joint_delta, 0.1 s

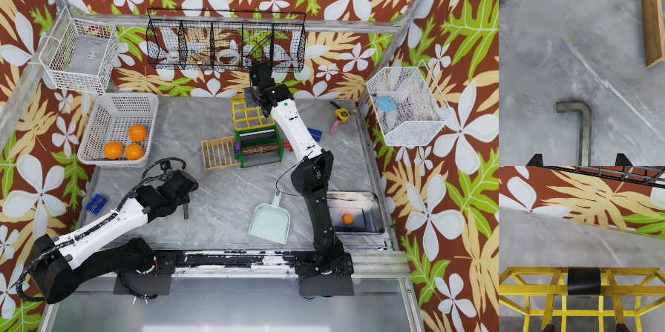R joints 26 136 147 -55 11 10, 560 -65 238, 71 14 -69, 20 -98 0, 37. L joints -43 59 41 -47 -30 -49, 223 209 126, 60 11 -79, 19 -98 1, 45. Camera -161 -26 981, 49 -2 -87, 0 -100 2

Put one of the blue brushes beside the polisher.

R487376347514510526515 L500500500500500500501
